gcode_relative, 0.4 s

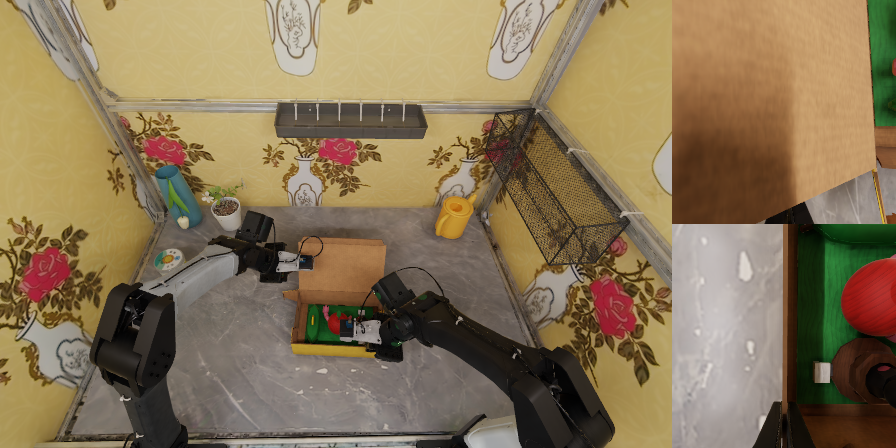R 218 -115 69, 2 38 -92, 100 -6 0, 2. L 421 84 109, 32 -51 -80, -90 9 -42, 0. Camera -68 -16 845, 66 -2 -75, -2 -100 1

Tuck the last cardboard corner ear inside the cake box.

T1 G91 G1 X0.0 Y0.0 Z0.0 A0.0 B0.0 C0.0 S0.0
T2 G91 G1 X0.4 Y-9.1 Z-0.4 A-0.7 B-0.8 C-0.4 S0.0
